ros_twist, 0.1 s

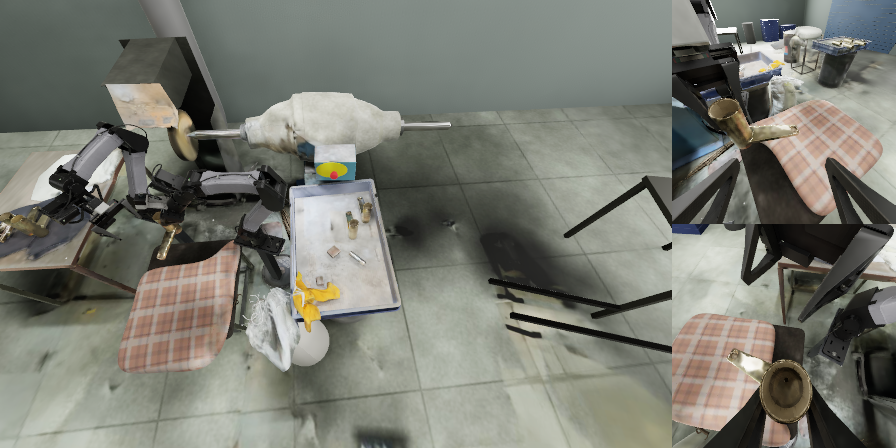R -98 19 222, -34 65 -68, 88 48 3, 38. L -167 112 234, -17 -91 -38, -98 19 -1, 91. Camera -431 -720 1027, 51 14 -85, 27 -96 0

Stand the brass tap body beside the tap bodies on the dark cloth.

right_twist: {linear: {x: -0.022, y: 0.006, z: 0.014}, angular: {x: -0.02, y: -0.03, z: 0.05}}
right_gripper: {position: 0.000}
left_twist: {linear: {x: 0.004, y: 0.003, z: -0.003}, angular: {x: -0.01, y: 0.01, z: -0.02}}
left_gripper: {position: 0.092}
